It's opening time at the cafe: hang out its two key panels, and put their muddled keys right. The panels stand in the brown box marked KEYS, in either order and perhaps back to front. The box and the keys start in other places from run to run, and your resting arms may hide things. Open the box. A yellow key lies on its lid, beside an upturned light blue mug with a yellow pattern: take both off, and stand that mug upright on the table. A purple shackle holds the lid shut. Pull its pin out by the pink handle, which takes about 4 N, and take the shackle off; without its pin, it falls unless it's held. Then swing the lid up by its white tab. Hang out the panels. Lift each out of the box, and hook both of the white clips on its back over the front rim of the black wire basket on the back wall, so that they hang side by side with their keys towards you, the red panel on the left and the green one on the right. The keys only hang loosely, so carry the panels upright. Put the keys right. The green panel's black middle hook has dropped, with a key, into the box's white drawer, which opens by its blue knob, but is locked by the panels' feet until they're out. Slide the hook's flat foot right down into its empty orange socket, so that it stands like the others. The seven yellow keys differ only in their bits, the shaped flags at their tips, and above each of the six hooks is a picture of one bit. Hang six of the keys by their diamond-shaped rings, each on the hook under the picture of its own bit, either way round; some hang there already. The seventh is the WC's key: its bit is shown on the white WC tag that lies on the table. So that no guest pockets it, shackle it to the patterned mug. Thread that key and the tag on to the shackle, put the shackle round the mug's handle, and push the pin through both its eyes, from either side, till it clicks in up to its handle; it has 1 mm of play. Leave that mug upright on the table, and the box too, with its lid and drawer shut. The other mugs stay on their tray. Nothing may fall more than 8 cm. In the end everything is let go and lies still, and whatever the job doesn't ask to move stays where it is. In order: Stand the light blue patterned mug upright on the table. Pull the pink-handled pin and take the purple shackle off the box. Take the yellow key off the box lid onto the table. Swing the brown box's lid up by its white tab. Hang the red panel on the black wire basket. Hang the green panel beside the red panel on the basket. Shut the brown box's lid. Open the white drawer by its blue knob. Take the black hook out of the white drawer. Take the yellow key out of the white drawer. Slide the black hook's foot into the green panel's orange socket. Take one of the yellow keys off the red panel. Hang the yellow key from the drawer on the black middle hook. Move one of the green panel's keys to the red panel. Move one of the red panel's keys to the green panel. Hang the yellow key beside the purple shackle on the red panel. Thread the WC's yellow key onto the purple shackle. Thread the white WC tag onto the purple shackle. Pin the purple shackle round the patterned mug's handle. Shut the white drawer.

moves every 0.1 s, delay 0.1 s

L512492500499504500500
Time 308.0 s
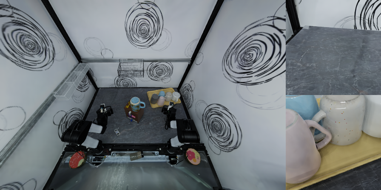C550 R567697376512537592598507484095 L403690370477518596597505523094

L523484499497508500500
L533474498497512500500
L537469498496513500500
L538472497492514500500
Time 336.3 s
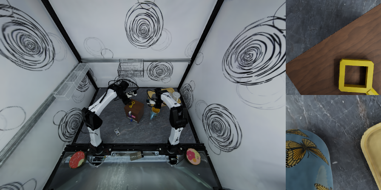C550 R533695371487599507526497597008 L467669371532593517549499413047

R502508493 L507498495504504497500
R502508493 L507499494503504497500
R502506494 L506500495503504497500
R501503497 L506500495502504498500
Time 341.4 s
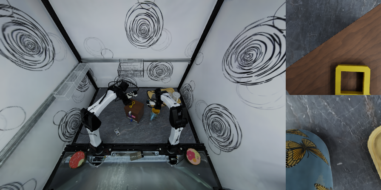C550 R533697369487599505526499597008 L469669371535592519546501411047

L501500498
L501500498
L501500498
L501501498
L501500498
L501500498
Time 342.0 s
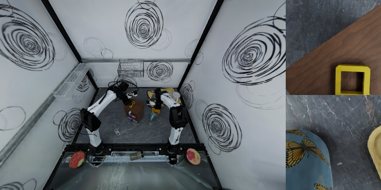C550 R533697369487599505526499597008 L469669371536591520546501411047

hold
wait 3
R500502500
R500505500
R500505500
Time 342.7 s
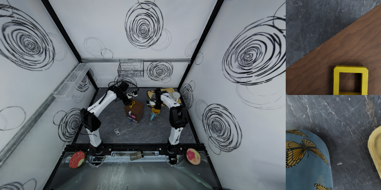C550 R533697369487599505526499597008 L469669370536591519546501411047

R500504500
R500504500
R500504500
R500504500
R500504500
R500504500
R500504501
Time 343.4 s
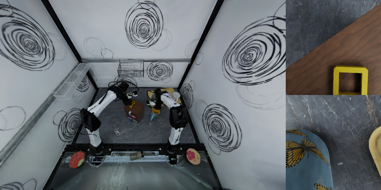C550 R533697369487599505526498597008 L469669370536591519546501411047

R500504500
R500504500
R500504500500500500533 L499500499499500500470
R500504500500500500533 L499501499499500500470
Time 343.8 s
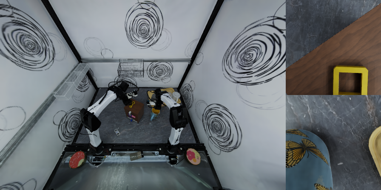C550 R533697369486599506525498597017 L470669370536591518545500411033

R500503499500500500523 L498500502500499501484
R502500501 L499500503
R501498503 L499500503
R501498503 L499500503
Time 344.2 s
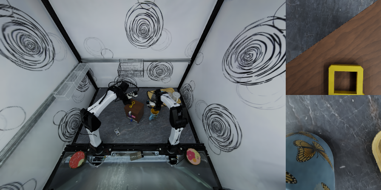C550 R533698368486599505526499597040 L469669370536592518545500411017

R504485502 L496487503
R506471502501501499500 L494475504
R503461499503500498500 L481476503502498499500
R501458496505498498500 L467485500503498499500
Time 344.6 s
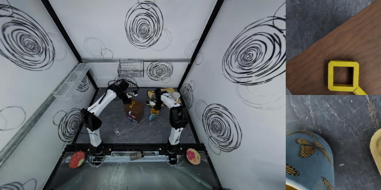C550 R533695369486599505525499597040 L469665369535592518546500411017

R501464491504498498500 L461495498502497500500
R498467487508496497500 L460499497504498499500
R492471485513494497500 L464501498506500497500
R488475482515492497500 L464506499507501497500
